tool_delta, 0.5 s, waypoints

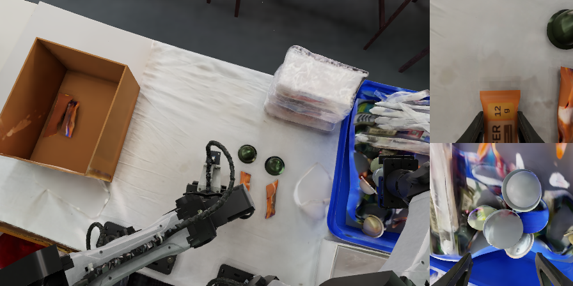R 396 671 70, 18 96 21, -2 21 -98, 71. L -14 733 54, 4 91 41, 99 2 -14, 37. Camera 775, 0 97 23, 100 0 0

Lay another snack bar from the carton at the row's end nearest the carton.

R512500533495521515501 L499505523497500502495
